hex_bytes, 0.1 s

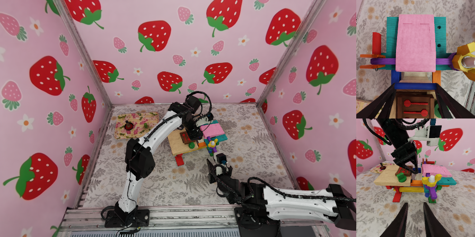R 155 690 308, -30 26 92, 95 0 31, 32. L 101 697 469, 43 89 13, 30 -1 -96, 74. Camera 893, 0 78 63, 100 0 0

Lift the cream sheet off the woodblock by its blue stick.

800800800800800800A847F28018247FF7E0801465
